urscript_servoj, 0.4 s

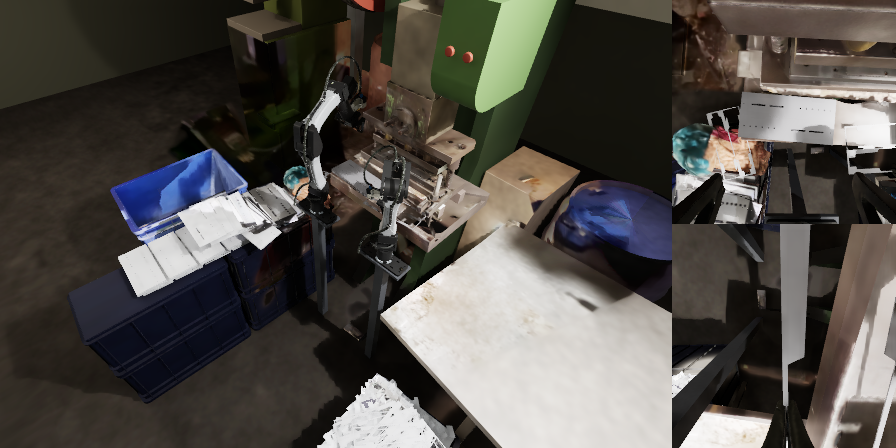R joints 35 84 46 -49 -6 -59, 180 -50 46, -3 11 -99, 100 7 -2, 3. L joints 14 77 98 -84 6 11, 276 247 318, 47 0 -88, 1 -100 1, 93. Camera -800 -731 1170, 49 50 -71, 71 -70 0
servoj([0.6174, 1.4716, 0.7984, -0.8526, -0.1086, -1.0274]) # right
rq_move(246) # right
servoj([0.2369, 1.3480, 1.7166, -1.4584, 0.1093, 0.1949]) # left
rq_move(0) # left

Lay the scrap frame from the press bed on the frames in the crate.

servoj([0.6138, 1.4442, 0.8074, -0.8583, -0.1188, -1.0214]) # right
rq_move(255) # right
